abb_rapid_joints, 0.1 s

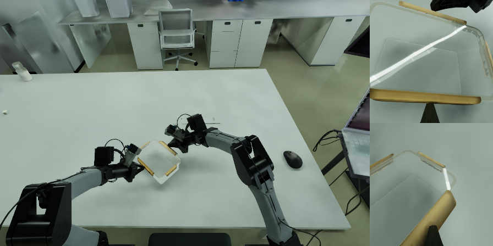R joints 31 136 102 -11 -44 -36, 443 90 84, 8 86 -50, 100 -8 2, 0. L joints 2 85 36 -6 41 23, 321 211 76, 46 -64 -62, -64 -72 27, 0. Camera -106 -6 817, 69 2 -72, 1 -100 -3
T_ROB_R: MoveAbsJ [30.9,136.1,102.2,-10.7,-44.2,-36.1], vmax, fine, tool0;
T_ROB_R: g_MoveTo 0.0;
T_ROB_L: MoveAbsJ [2.0,84.7,35.6,-5.6,40.9,22.9], vmax, fine, tool0;
T_ROB_L: g_MoveTo 0.0;

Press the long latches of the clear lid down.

T_ROB_R: MoveAbsJ [31.5,136.5,100.3,-10.7,-43.7,-35.4], vmax, fine, tool0;
T_ROB_L: MoveAbsJ [1.9,86.4,35.9,-5.6,40.9,23.0], vmax, fine, tool0;
